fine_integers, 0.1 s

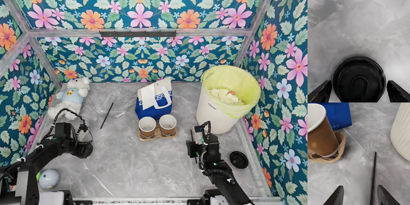R 279 -258 84, 77 21 -60, 21 -97 -7, 51. L 277 305 28, 38 -13 -92, -34 -94 0, 86. Camera -113 -57 895, 62 -1 -78, -1 -100 0
27879,-25756,8447,-26676,-2397,-13095,5081,27671,30514,2763,29678,-5146,6226,8574

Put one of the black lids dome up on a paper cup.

26360,-28532,8725,-27520,-2626,-11420,2999,27563,30597,2546,29715,-5142,6140,8456
